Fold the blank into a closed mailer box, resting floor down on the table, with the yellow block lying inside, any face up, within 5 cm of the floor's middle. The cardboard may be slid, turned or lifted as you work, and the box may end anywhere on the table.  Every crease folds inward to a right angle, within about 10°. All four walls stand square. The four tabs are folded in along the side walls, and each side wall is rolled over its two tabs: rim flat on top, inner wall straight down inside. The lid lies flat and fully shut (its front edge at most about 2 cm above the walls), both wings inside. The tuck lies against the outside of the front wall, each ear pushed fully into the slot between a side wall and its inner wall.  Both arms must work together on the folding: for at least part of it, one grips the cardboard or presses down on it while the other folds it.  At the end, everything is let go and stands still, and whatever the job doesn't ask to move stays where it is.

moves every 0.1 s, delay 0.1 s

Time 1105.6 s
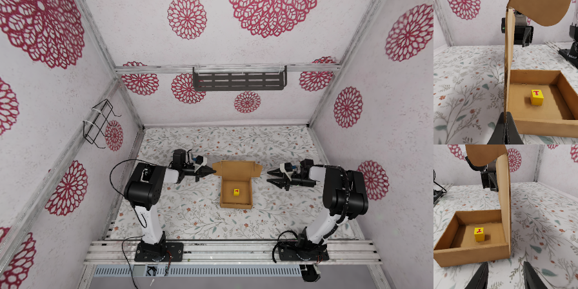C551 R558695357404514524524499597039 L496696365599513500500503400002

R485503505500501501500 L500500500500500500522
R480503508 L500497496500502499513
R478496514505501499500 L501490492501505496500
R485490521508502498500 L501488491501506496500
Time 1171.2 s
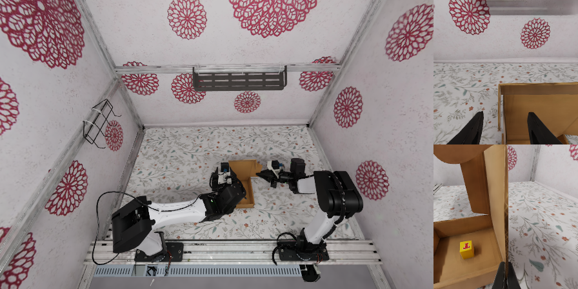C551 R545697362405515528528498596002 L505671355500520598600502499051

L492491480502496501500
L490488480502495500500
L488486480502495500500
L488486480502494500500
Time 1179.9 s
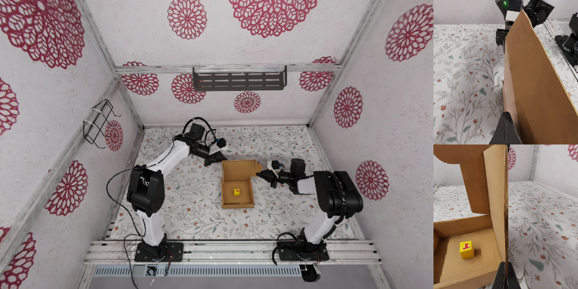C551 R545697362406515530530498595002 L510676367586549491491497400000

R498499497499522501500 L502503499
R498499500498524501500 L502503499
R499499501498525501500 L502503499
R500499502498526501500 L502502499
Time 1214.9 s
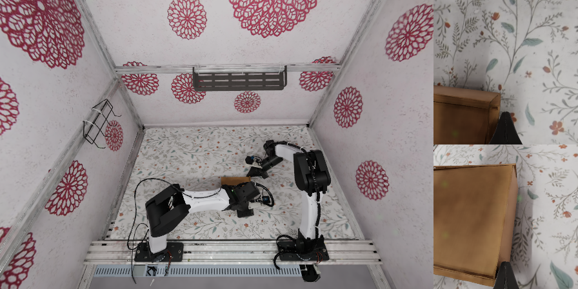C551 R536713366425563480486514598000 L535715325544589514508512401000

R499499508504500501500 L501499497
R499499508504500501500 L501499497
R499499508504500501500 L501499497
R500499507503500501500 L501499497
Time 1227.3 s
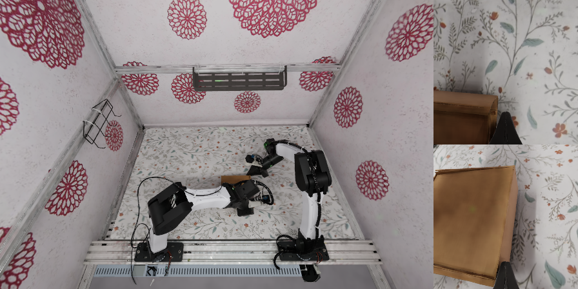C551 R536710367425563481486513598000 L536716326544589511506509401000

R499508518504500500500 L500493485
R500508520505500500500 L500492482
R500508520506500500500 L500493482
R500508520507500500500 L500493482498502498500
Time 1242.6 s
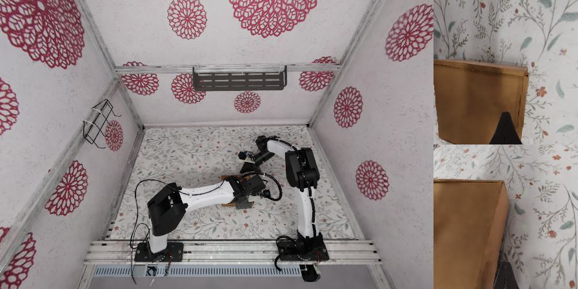C551 R528713372426563476481515597000 L529705334522593530507529405000

hold
hold
hold
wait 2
R500500499
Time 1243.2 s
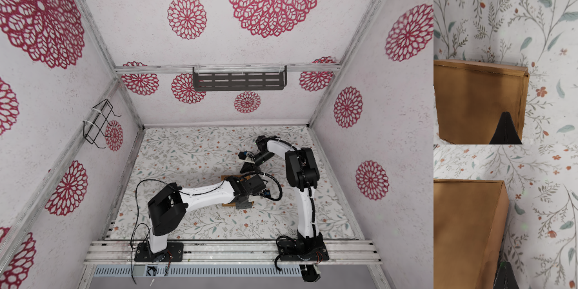C551 R528713372426563476481515597000 L529705334522593530506529405000

R500500498499500500500
hold
hold
hold
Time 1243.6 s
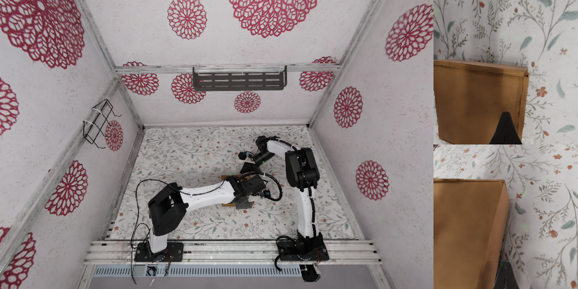C551 R528713372426563476481515597000 L529706334522593530506529405000

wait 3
R500499499 L500502500
R500499498 L500504500
R500499497 L500505500
R500499496 L500507500
R500498497 L500508500
R499496498 L500509500
R499495500 L499508499
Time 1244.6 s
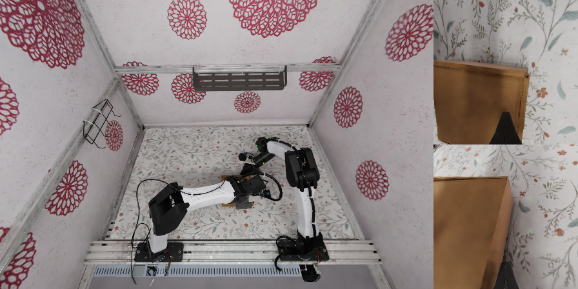C551 R529714370426562474481518597000 L529706335522593530506529405000

R498494501 L498508499
R498493502 L497508498
R498493502 L497508498
R498493502 L497508498
R498493502 L497507498
R498494502 L497507498
R498494502 L497507498
R498494502 L497507498
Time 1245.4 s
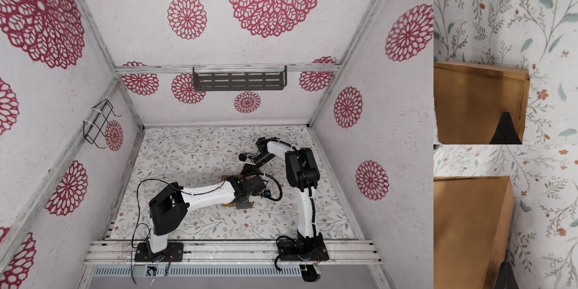C551 R529714370426562474481518597000 L529706335522593530506530405000

R498496502 L497507498
R498496502 L498506498
R498496502 L500503499
R498496502
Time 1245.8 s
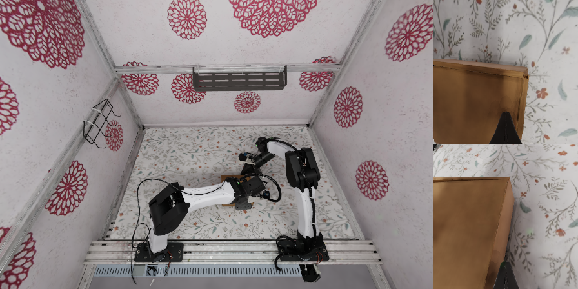C551 R529713370426562474481518597000 L528708334521593530506529405000

R498496502
R498496502
R498497502
R499498502
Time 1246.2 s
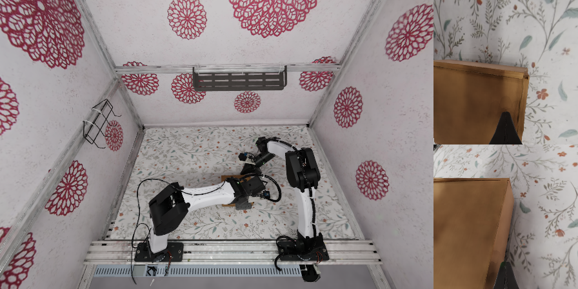C551 R529713370426563475481517597000 L529708334522593530506529405000

R499499501
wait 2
L499502500
R500500500 L499504500
R500500499 L500505500
R500500498 L500504501
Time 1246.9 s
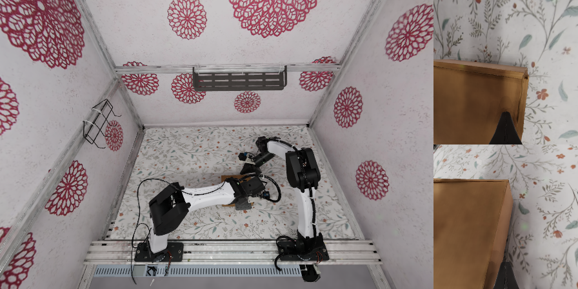C551 R528713371426563475481516597000 L528709334521593530506529405000

L501503501
L501503501
L501503501
L501503501
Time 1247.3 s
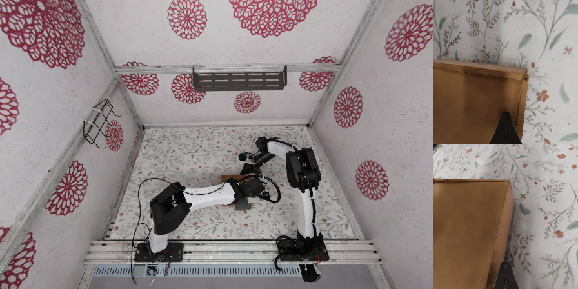C551 R528713370426563476481516597000 L528710334521593530506529405000

L500502501
hold
L500501500
hold
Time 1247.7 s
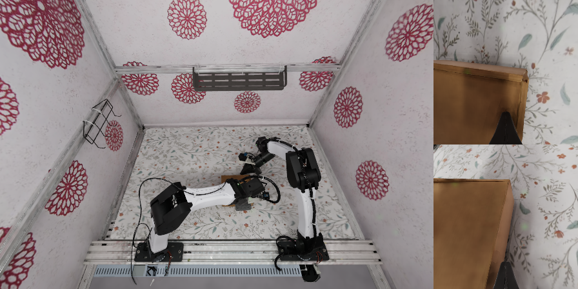C551 R528713370426563476481516597000 L529711334522593530506529405000

L500502500
L499502500
L499502500
L499502500
L499502500
L499502500
L499502499
L499502499
L499502499
L499502500
L499502500
L499502499
L499502500
L499502500
L499502499
L499502499
L499502499
L499502500
L499502499
L499502499
L499502499
L499502500
L499502500
L499503500
L499503500
L499503501
L499503501
L499503502
L499503502
L499503503
L499503503
L499503503
L498503503
L498503504
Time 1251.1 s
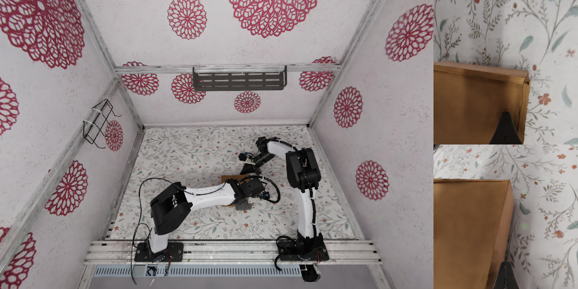C551 R528713370426563475481516597000 L529711335522592531506530405000

L498503504
L498503503
L498503503
L498503502
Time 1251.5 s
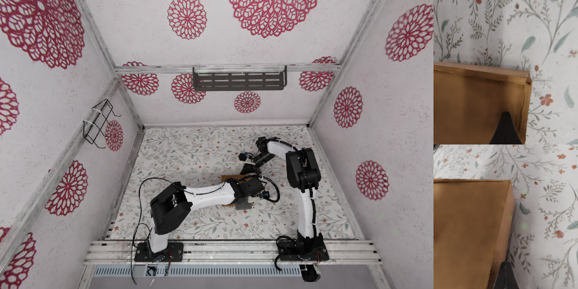C551 R528713370426563475481516597000 L529711336523592531506530405000

L498503502
L498503501
L498503501
L498503501
L498503501
L498503501
L498503501
L498503500
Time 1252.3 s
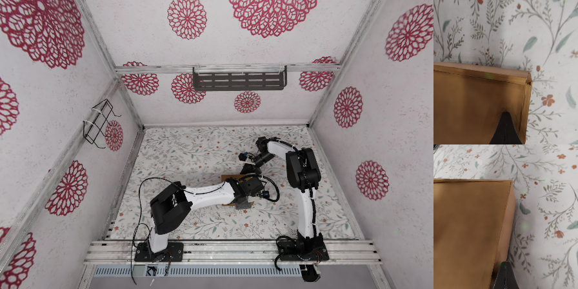C551 R528713370426562475481516597000 L529711336523592531506530405000

L498503499
L498503498
L498503497
L498503497
L498502497
L499501498
L499500498
L499500498
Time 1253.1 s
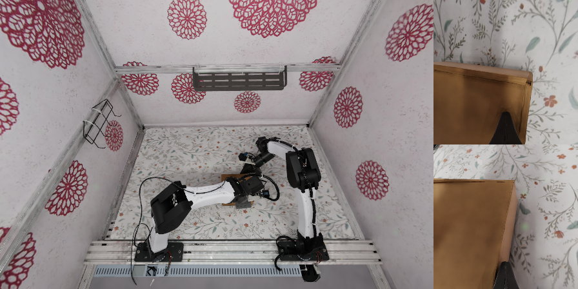C551 R528713370426562475481516597000 L529711337523592531507530405000

L499499497
L499498497
L499497498
L499496498
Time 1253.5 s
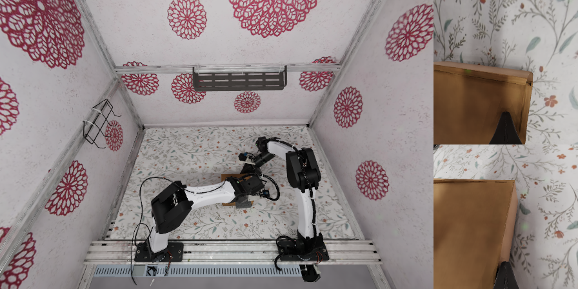C551 R528713370426562475481516597000 L529711337522592531506530405000

L499493497
L498491497
L498489497
L499486497
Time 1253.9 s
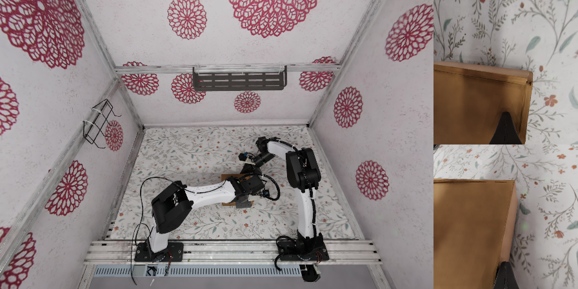C551 R528713370426562475481516597000 L529711337522593530506530405000

L500486497
L502487498
L504486499
L505486499501501497500
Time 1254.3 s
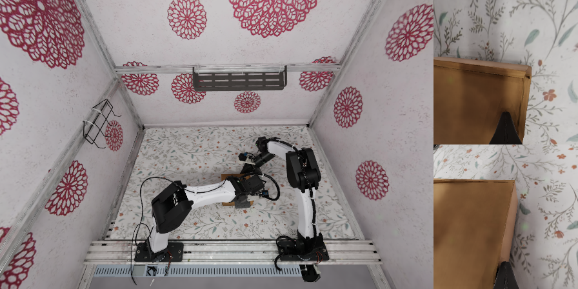C551 R528713370426562475481516597000 L528711337519594529506529404000

L505486499501501497500
L505486499501501497500
L505486499501501497500
L505486499501501497500
L505486500501501497500
L505486500501500497500
L506486500501500497500
L506487500501500496500
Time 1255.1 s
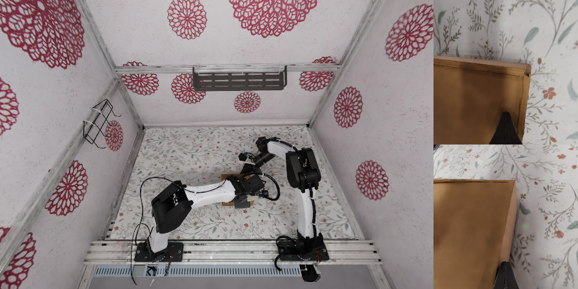C551 R528713370426562475481516597000 L527710336518594529505528404000

L506487500502500496500
L506488500502500496500
L506488500502500496500
L506488500501501496500
L506488500501501496500
L506488500502500496500
L506488500502500496500
L506488500502500496500
L506488500502501496500
L506488500502501496500
L506487500502500496500
L506487499502500496500
L506486499501500496500
R500500501 L506486499501500496500
L506485499502501496500
L507484499502500496500
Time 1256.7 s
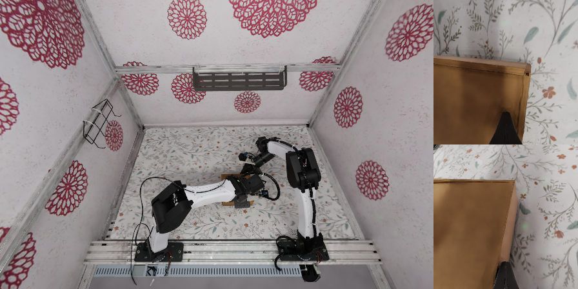C551 R528713370426562475481516597000 L527710336518594529505528404000

R500499502 L507483499502500496500
R500498503 L507483499502500496500
R500498504 L508483499502500496500
R500498504 L508483498502501496500
